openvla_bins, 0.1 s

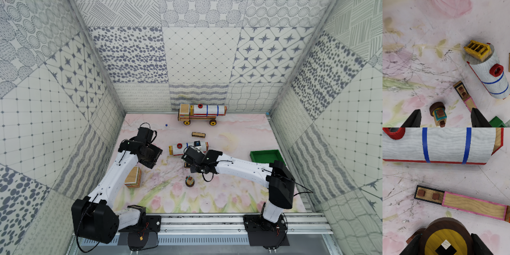R 38 195 829, -9 18 98, 99 -12 11, 51. L -179 160 806, 19 34 92, 47 -85 22, 54. Camera 894, 0 -63 -78

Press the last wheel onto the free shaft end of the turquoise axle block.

124 133 126 128 128 127 30 128 128 128 128 128 128 162
